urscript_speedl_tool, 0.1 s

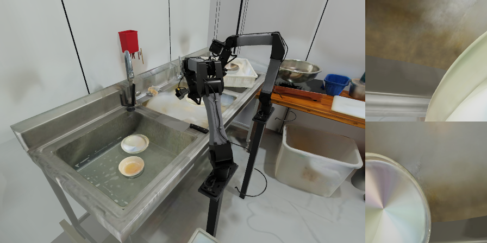R 193 454 1176, -37 93 -3, 75 31 58, 62. L 92 523 998, 29 95 15, 20 -21 96, 6. Camera 707, 0 55 84, 100 0 0

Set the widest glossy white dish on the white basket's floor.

speedl(in_tool([0.000, 0.000, 0.000, 0.00, 0.00, 0.00]), a=5) # right
rq_move(82) # right
speedl(in_tool([-0.003, 0.005, 0.026, 0.01, 0.03, 0.00]), a=5) # left
rq_move(255) # left
